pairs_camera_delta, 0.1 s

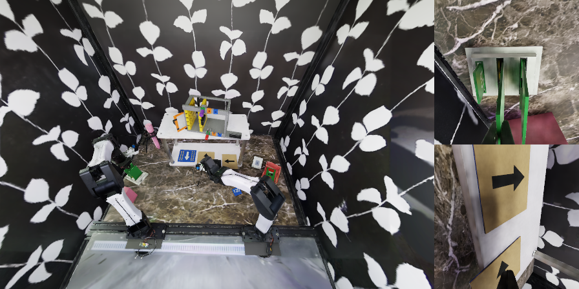R -10 123 916, 2 -20 98, 7 -98 -20, 0. L -552 139 890, -1 63 78, 91 33 -26, 3. Camera 908, 2 -64 -77

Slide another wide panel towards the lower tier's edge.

R: position x=-24 y=+7 z=+6 rotation rx=+0.4 ry=+1.1 rz=-0.9 | L: position x=-1 y=-1 z=+3 rotation rx=+0.8 ry=-0.4 rz=+0.3 grip=-3
